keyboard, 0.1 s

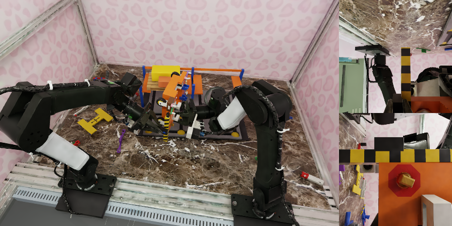R 5 582 524, -98 -5 -17, 5 -100 -3, 31. L -33 590 458, 79 55 -27, 33 -3 94, 12. Camera 746, 0 74 67, 100 0 0

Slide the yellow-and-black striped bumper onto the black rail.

R> x31 L> r3 x12
